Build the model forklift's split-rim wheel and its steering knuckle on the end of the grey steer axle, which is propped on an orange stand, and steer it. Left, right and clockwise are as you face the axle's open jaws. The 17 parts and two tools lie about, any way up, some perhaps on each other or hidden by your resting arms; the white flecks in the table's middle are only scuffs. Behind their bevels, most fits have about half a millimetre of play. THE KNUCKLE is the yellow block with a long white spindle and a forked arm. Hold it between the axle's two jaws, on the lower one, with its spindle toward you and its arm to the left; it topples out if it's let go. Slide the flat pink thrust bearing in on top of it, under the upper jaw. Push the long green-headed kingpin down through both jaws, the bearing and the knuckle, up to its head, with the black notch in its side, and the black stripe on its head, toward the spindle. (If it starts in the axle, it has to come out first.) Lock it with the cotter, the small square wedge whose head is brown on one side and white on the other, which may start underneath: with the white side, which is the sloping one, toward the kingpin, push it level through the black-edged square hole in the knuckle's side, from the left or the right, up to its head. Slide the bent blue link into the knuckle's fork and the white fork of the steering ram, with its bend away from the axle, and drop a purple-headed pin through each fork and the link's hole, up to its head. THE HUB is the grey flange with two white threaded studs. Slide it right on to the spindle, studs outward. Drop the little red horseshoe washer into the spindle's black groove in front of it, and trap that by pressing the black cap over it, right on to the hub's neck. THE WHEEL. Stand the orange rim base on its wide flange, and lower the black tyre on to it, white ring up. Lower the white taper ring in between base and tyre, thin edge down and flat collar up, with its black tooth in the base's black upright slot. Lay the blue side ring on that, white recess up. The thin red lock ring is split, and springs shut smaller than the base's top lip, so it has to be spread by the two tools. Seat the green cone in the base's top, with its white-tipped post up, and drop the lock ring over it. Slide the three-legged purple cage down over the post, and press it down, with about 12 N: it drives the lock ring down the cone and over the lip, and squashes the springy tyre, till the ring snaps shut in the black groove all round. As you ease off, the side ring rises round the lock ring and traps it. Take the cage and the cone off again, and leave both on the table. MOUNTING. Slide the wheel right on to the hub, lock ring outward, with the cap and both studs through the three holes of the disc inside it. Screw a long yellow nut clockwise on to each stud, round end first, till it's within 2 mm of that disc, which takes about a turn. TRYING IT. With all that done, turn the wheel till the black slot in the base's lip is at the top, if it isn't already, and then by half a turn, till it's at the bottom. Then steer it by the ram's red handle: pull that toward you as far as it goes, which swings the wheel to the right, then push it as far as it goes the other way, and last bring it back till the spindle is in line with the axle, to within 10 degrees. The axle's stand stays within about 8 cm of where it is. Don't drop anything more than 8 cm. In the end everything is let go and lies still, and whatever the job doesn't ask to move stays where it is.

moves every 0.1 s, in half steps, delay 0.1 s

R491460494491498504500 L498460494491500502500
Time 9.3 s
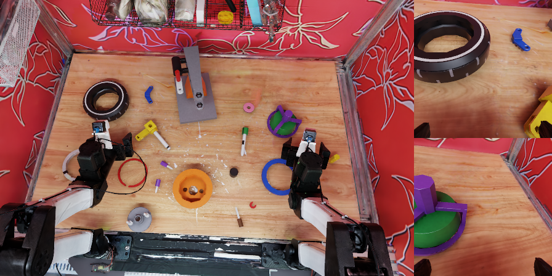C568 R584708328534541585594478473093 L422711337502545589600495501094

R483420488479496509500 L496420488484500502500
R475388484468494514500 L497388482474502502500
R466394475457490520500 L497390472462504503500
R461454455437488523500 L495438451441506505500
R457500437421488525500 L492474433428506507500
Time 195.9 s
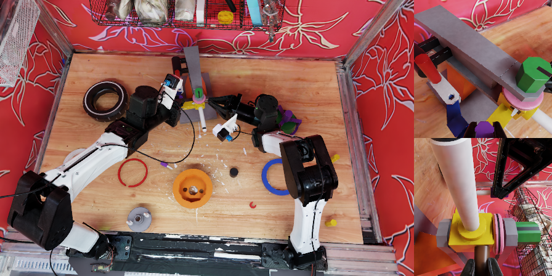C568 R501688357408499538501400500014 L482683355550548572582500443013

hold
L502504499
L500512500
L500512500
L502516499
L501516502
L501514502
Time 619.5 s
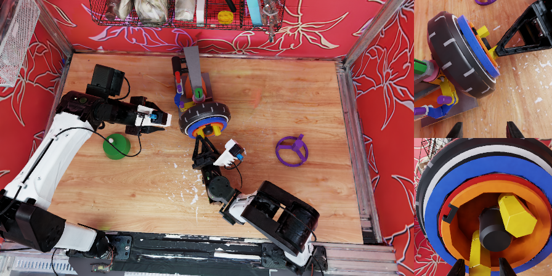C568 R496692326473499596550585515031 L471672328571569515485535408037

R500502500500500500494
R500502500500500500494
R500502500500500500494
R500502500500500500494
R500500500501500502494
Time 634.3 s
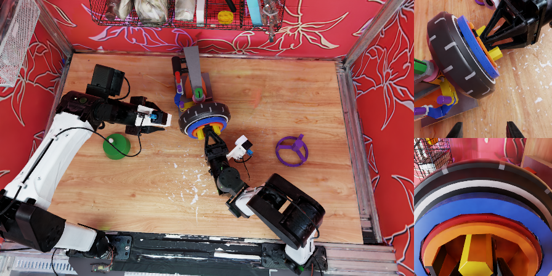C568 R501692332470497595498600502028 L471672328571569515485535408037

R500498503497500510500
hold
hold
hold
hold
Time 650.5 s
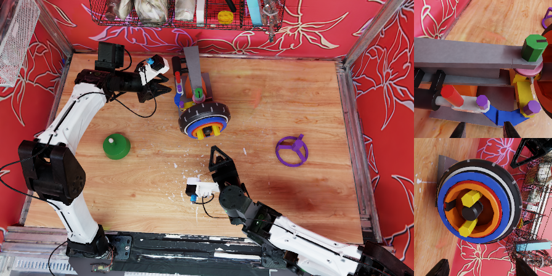C568 R507681310472523593476404516061 L472678365579553530531507405031

R498490504 L499496541497488490500
R497488502 L497496540499490488500
R498492501 L498498537498492491500
L498498537498492491500
L498498537498492491500
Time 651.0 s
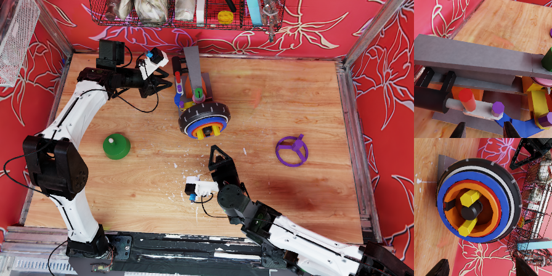C568 R507680310473523593477404517061 L472678370580551533537502407031

L497498532500492493500
L495498526501494494500
L496498521504496495500
L495498519504498495500
L496498518
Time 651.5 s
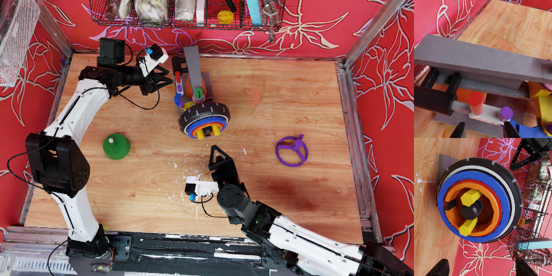C568 R507680310473524593477404518061 L472678372580549534540499408031

L495500516
L495502514
L499498508
L501496504
L501496502
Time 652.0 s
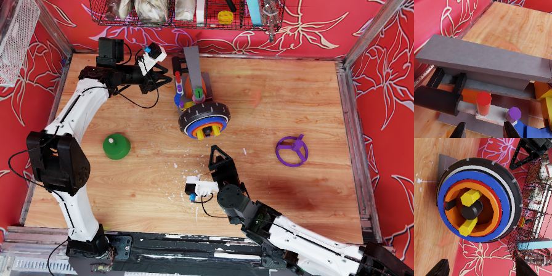C568 R507680310473524593477404518061 L471679374580548535541499409031

hold
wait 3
L514510502
L524514505
L530518507
L524514505
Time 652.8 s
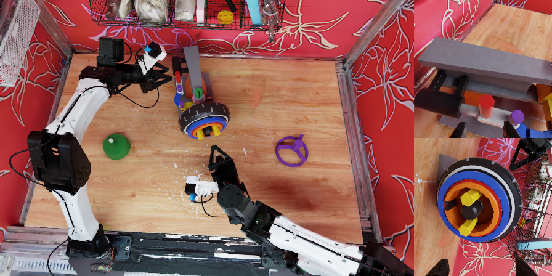C568 R507680310473524593477404518061 L472679375581547536541499409031

L525510506
L520506507
L520508510
L517508509
L519508508
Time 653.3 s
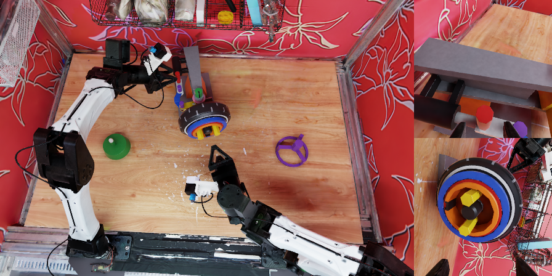C568 R507680310473524593477404518061 L475681376581546535540498408031

L519508508
L518508507
L513506508
L509504506
L506502505
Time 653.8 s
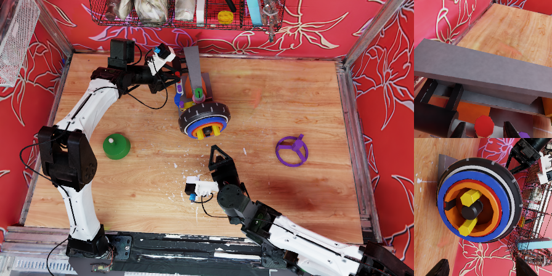C568 R507680310473524593477404518061 L477683377581546535540498408031

L505502504
L505502504
L507502502
L506502501
L503500500
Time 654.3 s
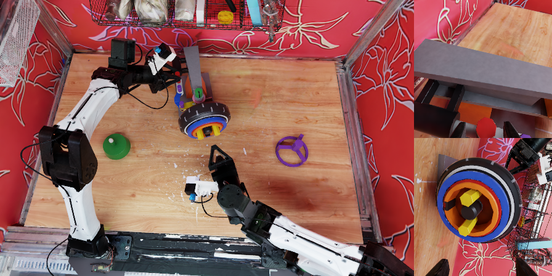C568 R507680310473523594477404518061 L478683377581547535541499409031

L501500502
hold
L500500500500500500469
L500500500500500500469
L498500501500500500486
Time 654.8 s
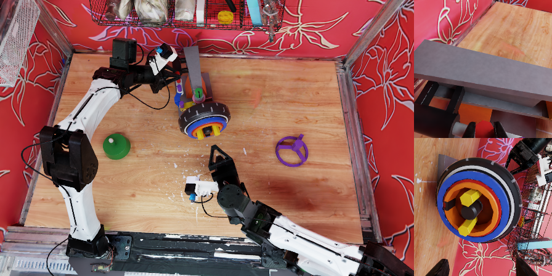C568 R507680310473523594477404518061 L478683378580548536541500409015

L499500498500500500485
L500500500500500500485
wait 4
L501500492
L501500484
L501500479
L503500475
L504500469
L505500466
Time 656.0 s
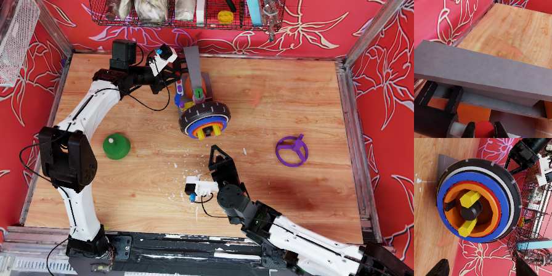C568 R507680310473523594477404518061 L478683377581546536541500409016

L504500469
L503500475
L503500480
L503500480
L503500480
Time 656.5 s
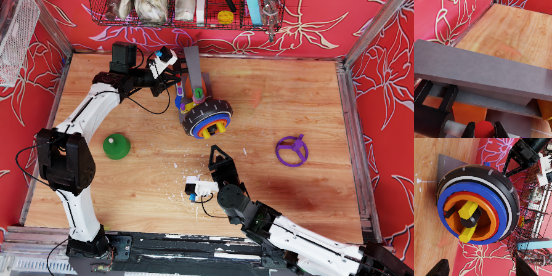C568 R507680310473523594477404518061 L479683375581546536541500409016

L503500480
L501500484
L502500489
L502500489
L500500490
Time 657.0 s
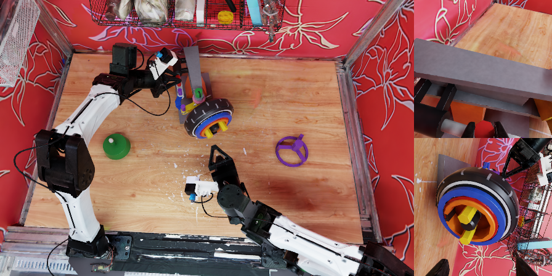C568 R507680310473523594477404518061 L479683374580547537542500409016

L500500490
L500500490
L500500490
L500500490
L500500490
L500500490
L501500492
L504500485
L504500479
L504500479
L505500481498506501490
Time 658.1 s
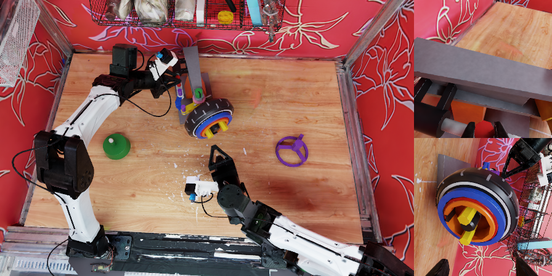C568 R507680310473523594477404518061 L479683374579547539544500410016

L507500482500508500490
L507500482500510500490
L507500482500510500490
L508500484499510498490
L508500484499510498490
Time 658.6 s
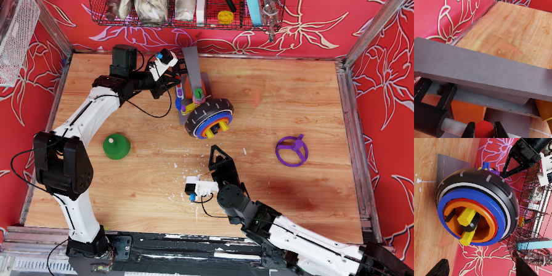C568 R507680310473523594477404518061 L479683373578548540545500411016

L508500484500510500490
L508500484499510498490
L508500484499510498490
L508500484499510498490
L508500484499510498490
L508500484500510500490
L508500484499510498490
L502500496499508498490
L497500510500508500490
L496498521500508500490
L494498532500506500490
L493498543502506496490
L492498552504504495490
L495498546504502492490
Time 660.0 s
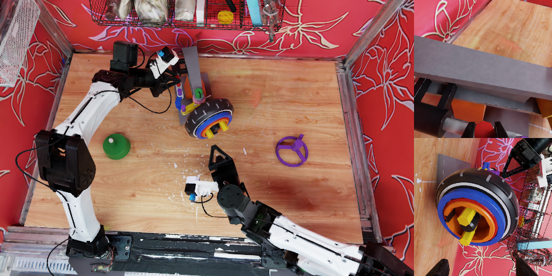C568 R507680310473523593477404517061 L478683374578551537543500410016

L497498545506502491490
L495498546506500491490
L496496551506500491490
L497496545506500491490
L495496544506500491490
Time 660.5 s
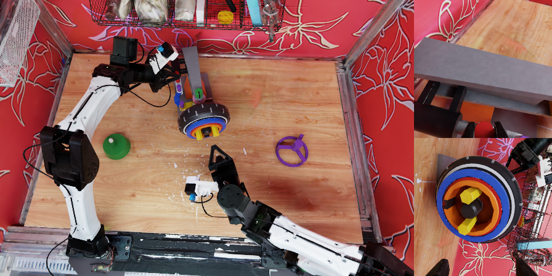C568 R507680310473523593477404517061 L478683378578552536542500409016

L494496545506500491490
L495496549506500491490
L495496549506500491490
L497496542506500491490
L497498535506498491490
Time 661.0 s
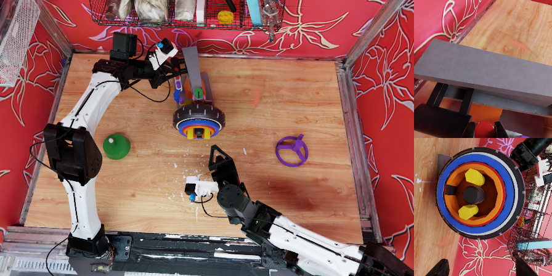C568 R507680310473523593477404517061 L477683381577552536542500409016

L497496532506498491490
L496498531506498491490
L494498532506498491490
L494498532507498490490
L499496528507500490490
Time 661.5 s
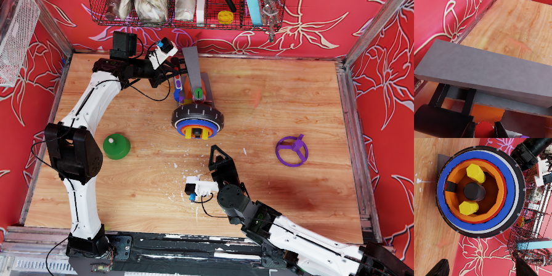C568 R507680310473523593477404517061 L477683382577552536542500409016

L501498524506500491490
L502496519504500492490
L503496518504498495490
L503496518505496496490
L502496519505496496490
